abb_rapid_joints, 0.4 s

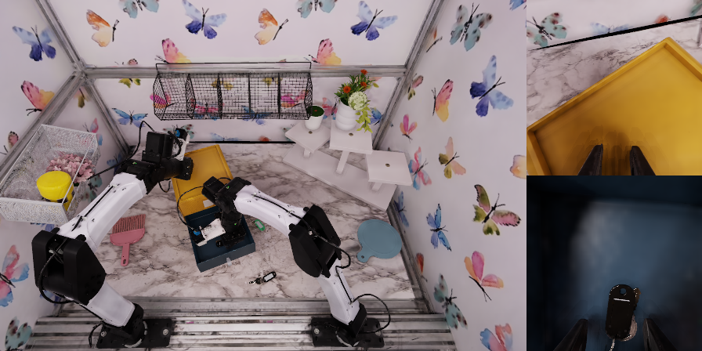R joints 52 123 107 -69 -13 -66, 247 55 102, -13 21 -97, 89 45 -2, 45. L joints -16 95 84 -33 0 0, 451 186 237, 70 -18 -69, -25 -97 -1, 21. Camera -117 -62 893, 62 0 -78, 0 -100 0
T_ROB_R: MoveAbsJ [52.0,123.0,106.9,-69.5,-12.5,-66.3], vmax, fine, tool0;
T_ROB_R: g_MoveTo 44.7;
T_ROB_L: MoveAbsJ [-16.4,94.6,83.5,-32.8,-0.4,-0.2], vmax, fine, tool0;
T_ROB_L: g_MoveTo 20.5;

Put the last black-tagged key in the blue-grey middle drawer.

T_ROB_R: MoveAbsJ [51.3,115.8,114.2,-83.3,-12.6,-66.8], vmax, fine, tool0;
T_ROB_R: g_MoveTo 45.7;
T_ROB_L: MoveAbsJ [-16.1,95.5,82.1,-36.2,-0.1,-0.1], vmax, fine, tool0;
T_ROB_L: g_MoveTo 19.8;
